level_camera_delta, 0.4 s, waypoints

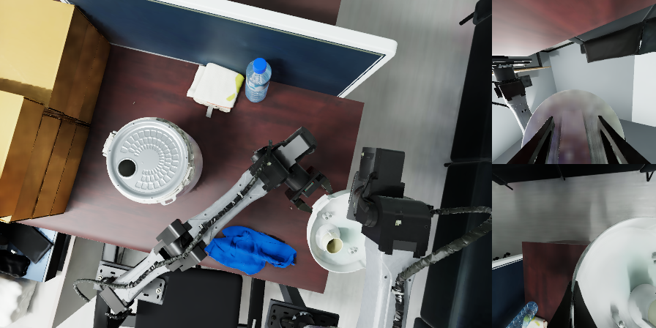R 279 625 -33, 35 93 8, -19 15 -97, 3. L 208 703 -66, 72 23 -65, 69 -14 71, 60. Camera 836, 1 100 5, 100 -1 0

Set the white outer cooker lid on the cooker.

R507501501498504496497 L500502498498501500501
